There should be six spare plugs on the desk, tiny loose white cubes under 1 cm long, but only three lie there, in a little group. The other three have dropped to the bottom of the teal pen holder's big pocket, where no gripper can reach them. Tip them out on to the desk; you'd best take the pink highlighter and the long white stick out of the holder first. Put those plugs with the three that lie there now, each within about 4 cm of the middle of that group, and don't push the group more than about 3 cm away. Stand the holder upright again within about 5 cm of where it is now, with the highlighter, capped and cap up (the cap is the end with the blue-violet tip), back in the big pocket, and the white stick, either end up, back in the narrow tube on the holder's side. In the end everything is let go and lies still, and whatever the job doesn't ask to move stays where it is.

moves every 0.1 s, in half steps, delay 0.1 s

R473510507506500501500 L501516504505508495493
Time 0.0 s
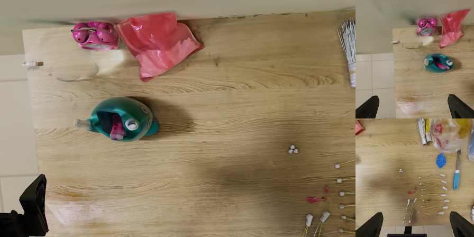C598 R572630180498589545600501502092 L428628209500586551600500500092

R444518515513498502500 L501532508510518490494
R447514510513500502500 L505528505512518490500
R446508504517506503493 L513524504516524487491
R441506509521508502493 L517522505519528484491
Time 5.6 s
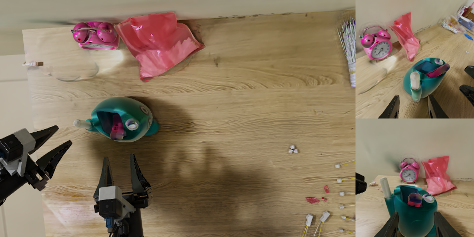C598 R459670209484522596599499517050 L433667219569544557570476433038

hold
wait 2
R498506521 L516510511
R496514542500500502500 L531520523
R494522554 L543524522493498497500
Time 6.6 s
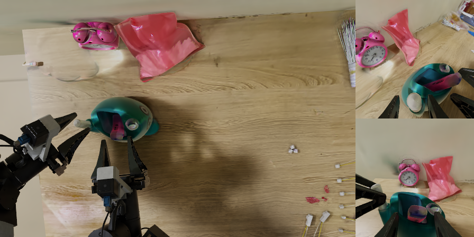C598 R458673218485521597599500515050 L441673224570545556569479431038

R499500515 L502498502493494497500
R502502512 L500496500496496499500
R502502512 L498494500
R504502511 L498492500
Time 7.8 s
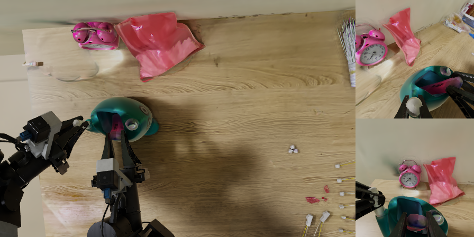C598 R457673220483521596599501517027 L442673225569546556571476434013

R505454493 L494464509
R508422490 L489442516
R513394485 L484424523507502503490
R513364485505500507490 L483418528509502502490
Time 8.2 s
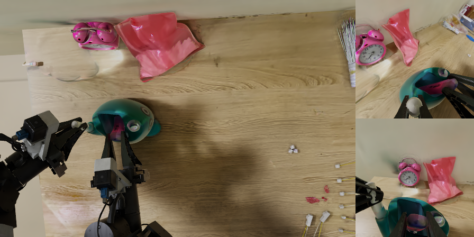C598 R458672220484526595598496518027 L442669224569547554570472435013

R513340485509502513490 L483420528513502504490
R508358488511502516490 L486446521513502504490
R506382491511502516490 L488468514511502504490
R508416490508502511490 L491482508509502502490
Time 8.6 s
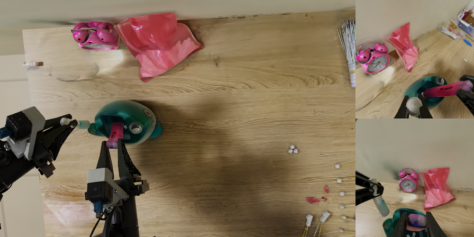C598 R459658219483525595598497518021 L440660227569547555570473434013

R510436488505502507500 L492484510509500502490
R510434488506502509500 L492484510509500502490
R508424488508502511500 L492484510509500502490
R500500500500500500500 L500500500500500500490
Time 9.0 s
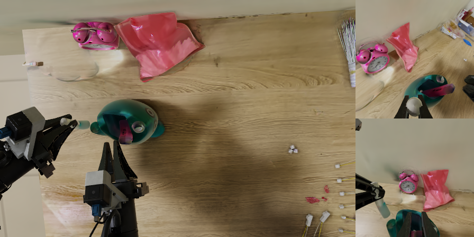C598 R459657218484526595598496518015 L440660227569547555570473434013

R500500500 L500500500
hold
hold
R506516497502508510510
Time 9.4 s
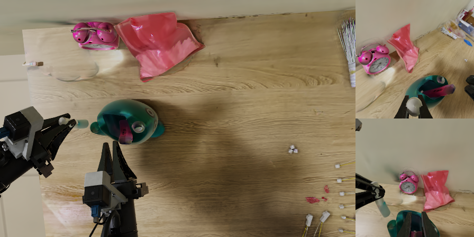C598 R459656219483526595598496518015 L440659227569547555570474434013

R512532498502514522510
R520554496504524530518
R529576492500528531514
R529572490498524521507
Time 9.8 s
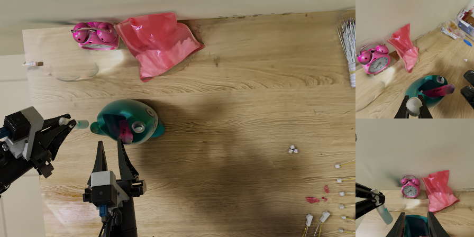C598 R459658220485521597599509513035 L440659227569547555570473434013

R525560491497520515505
R519544490500514512500
R515542491500512510500
R512544490499510504500
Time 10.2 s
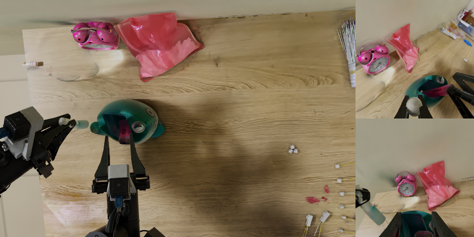C598 R461665220491520598598518505042 L440659227569547555570474434013

R510544490498508500500
R508538490498506498500
R508538490
R506538491
